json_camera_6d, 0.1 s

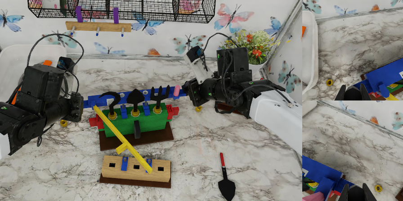R 111 -41 684, -47 -11 87, 82 -41 39, 22. L -207 -3 627, 10 -20 97, 98 20 -6, 22. Camera 698, 6 -59 -80
{"right": {"position": [0.111, -0.041, 0.684], "rotation": [-0.317, -0.903, -0.288, 0.823, -0.413, 0.390], "gripper": 0.022}, "left": {"position": [-0.207, -0.003, 0.627], "rotation": [0.180, -0.960, -0.215, 0.978, 0.198, -0.065], "gripper": 0.022}}

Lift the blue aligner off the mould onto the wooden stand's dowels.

{"right": {"position": [0.110, -0.046, 0.690], "rotation": [-0.314, -0.899, -0.304, 0.823, -0.418, 0.385], "gripper": 0.000}, "left": {"position": [-0.208, -0.003, 0.633], "rotation": [0.167, -0.962, -0.217, 0.981, 0.185, -0.064], "gripper": 0.000}}
